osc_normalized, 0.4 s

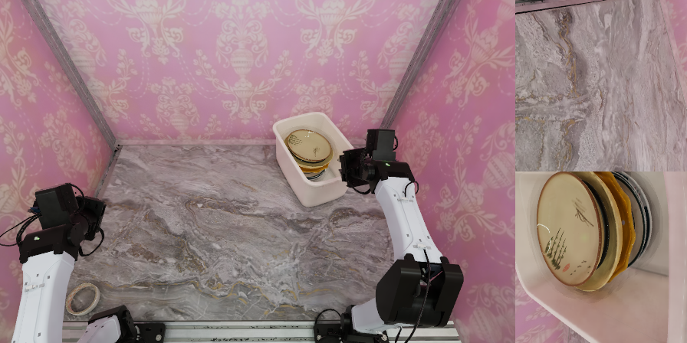R 421 -305 251, 69 18 -70, -68 -15 -72, 28. L 277 393 229, 70 23 -68, 71 -30 63, 29. Camera -109 -46 883, 62 0 -78, 0 -100 0

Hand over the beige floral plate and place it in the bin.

[-0.241, -0.132, -0.016, 0.022, -0.091, 0.105, 0.31, 0.000, 0.000, 0.000, 0.000, 0.000, 0.000, 0.37]
